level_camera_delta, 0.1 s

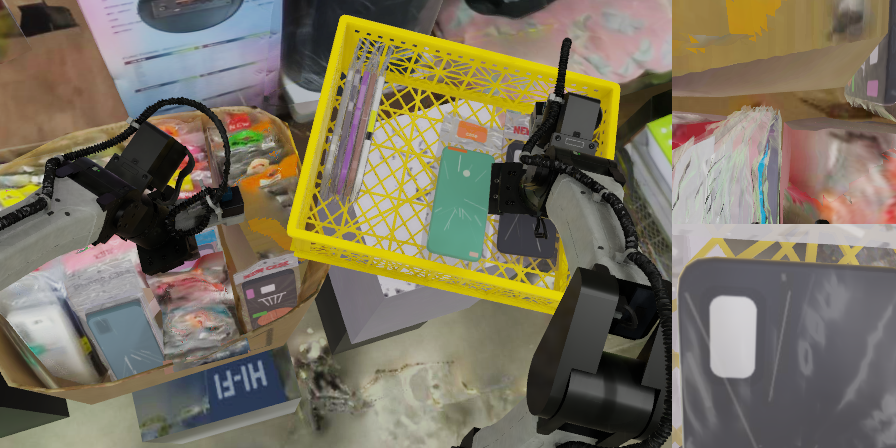R 343 895 334, 20 94 26, 98 -17 -11, 76. L -126 936 261, 36 93 0, 31 -12 -94, 22. Camera 928, 8 95 30, 100 -8 0

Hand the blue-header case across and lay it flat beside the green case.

R498506493498502502489 L499505499499500500499
